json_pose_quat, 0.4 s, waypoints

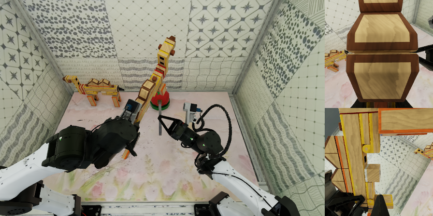R 250 -65 371, 46 82 34, 57 2 -82, 0. L 212 30 403, 84 -28 -47, -41 -88 -22, 31. Camera -107 -68 869, 63 0 -77, -1 -100 0
{"right": {"position": [0.250, -0.065, 0.371], "rotation": [0.713, -0.575, -0.001, -0.400], "gripper": 0.000}, "left": {"position": [0.212, 0.030, 0.403], "rotation": [0.018, 0.825, -0.240, 0.512], "gripper": 0.031}}

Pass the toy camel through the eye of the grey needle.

{"right": {"position": [0.117, 0.014, 0.344], "rotation": [0.614, -0.636, 0.137, -0.448]}, "left": {"position": [0.212, 0.029, 0.402], "rotation": [0.020, 0.826, -0.242, 0.510], "gripper": 0.000}}
